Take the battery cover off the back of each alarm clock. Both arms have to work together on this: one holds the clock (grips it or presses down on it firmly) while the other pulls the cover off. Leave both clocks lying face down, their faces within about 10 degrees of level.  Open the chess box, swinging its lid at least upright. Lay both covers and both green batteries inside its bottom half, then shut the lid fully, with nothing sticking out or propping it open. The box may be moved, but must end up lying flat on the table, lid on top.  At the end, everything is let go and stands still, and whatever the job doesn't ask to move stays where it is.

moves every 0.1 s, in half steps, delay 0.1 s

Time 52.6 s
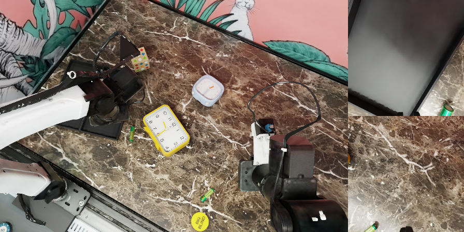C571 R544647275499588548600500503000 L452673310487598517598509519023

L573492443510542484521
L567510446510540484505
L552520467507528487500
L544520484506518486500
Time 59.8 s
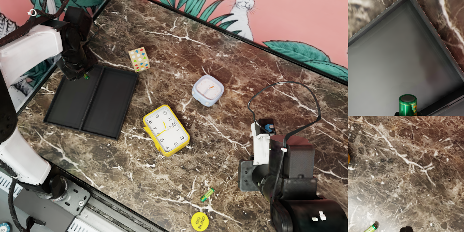C571 R544647275499588548600500503000 L422676351483598514574503567013

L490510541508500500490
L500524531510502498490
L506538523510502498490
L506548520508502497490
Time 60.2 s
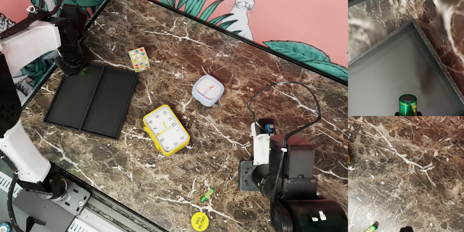C571 R544647275499588548600500503000 L419681354482598513573504568013

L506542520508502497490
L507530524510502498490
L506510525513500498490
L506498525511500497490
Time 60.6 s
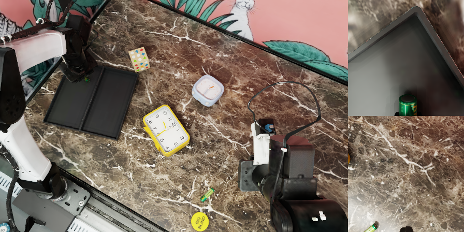C571 R544647275499588548600500503000 L419688354483598513573504568013

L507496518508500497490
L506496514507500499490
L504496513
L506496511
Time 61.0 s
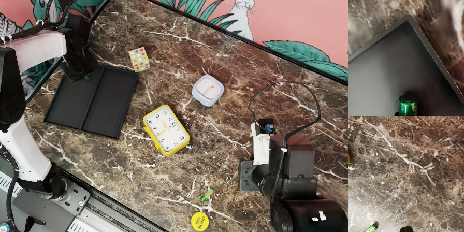C571 R544647275499588548600500503000 L419688355483597515573503568013

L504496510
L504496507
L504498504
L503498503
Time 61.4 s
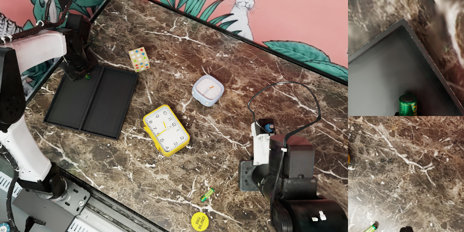C571 R544647275499588548600500503000 L419688356483597516573501568013

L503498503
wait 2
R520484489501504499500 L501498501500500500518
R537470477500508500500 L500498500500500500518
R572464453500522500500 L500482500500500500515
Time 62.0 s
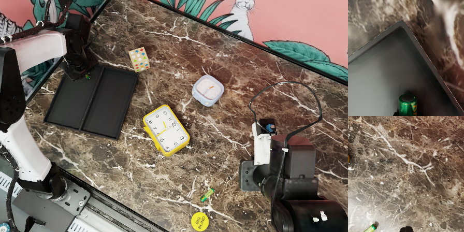C571 R547646274500588548600500500000 L419688356483597517573501568028

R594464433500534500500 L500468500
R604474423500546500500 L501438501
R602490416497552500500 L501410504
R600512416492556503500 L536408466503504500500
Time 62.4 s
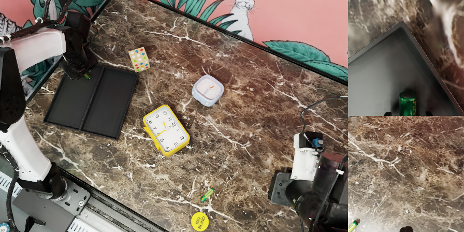C571 R562639266510585551598500480000 L419686357483597516573502568029

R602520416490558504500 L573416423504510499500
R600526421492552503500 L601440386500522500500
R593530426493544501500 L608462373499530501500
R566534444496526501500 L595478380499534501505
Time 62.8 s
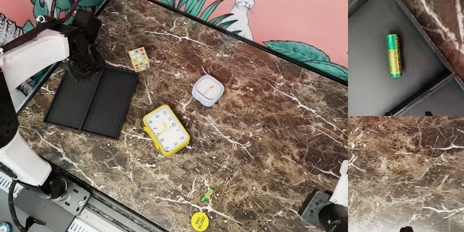C571 R579641253524587544588501452000 L432675347486597519580500560029

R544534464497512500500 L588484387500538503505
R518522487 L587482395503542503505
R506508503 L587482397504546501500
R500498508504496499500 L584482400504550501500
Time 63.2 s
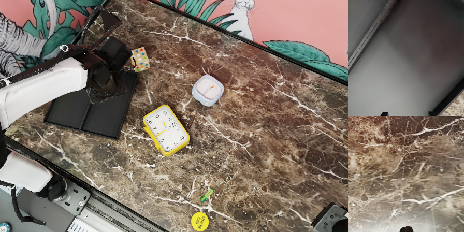C571 R587646246528588538581499442000 L450674328491598520593501538034

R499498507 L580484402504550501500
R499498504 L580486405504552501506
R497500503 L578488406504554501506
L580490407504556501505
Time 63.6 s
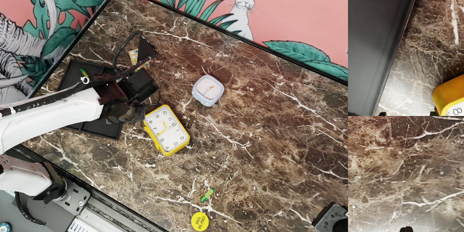C571 R587646247528587540582499443000 L468673309499597522600500504040

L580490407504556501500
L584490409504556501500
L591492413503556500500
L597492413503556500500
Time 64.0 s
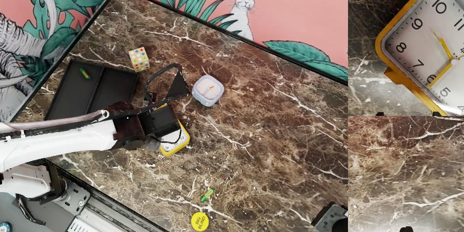C571 R587646247528587540582500443000 L480673294505597522597500476042

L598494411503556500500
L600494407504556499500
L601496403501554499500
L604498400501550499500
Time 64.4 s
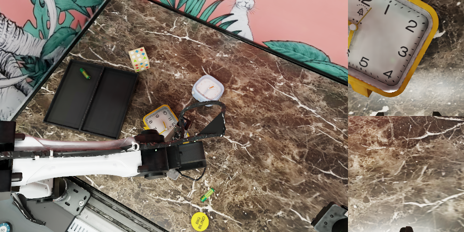C571 R587646247528587540582500443000 L496674278511597520585501448042

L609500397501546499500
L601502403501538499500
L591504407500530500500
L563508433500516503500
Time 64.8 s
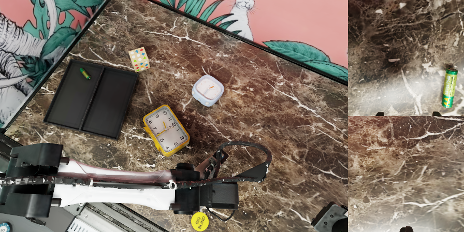C571 R587646247528587540582500443000 L515675261518597517570500429042

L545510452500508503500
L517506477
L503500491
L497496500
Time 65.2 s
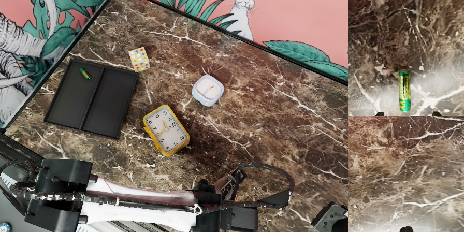C571 R587646247528587540582500443000 L522677253518597516565500424042

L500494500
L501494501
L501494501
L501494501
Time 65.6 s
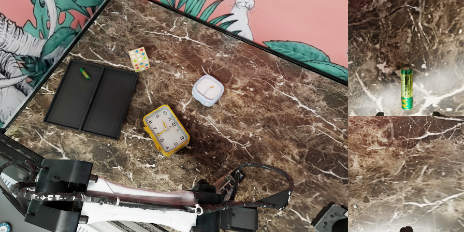C571 R587646247528587540582500443000 L522677253517597516566501425042

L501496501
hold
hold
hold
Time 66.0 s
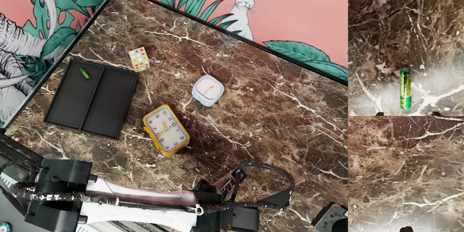C571 R587646247528587540582500443000 L522677253517597516566500425042

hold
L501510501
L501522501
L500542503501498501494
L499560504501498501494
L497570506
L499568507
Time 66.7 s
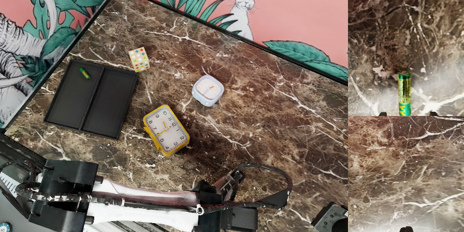C571 R587646247528587540582500443000 L522683253516597516566502425037

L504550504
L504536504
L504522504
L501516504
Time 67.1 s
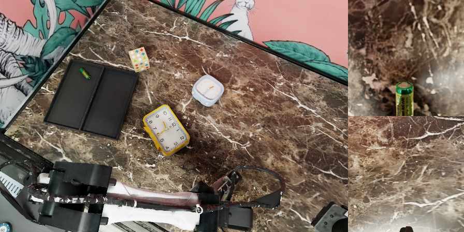C571 R587646247528587540582500443000 L522688253516597516566501425037

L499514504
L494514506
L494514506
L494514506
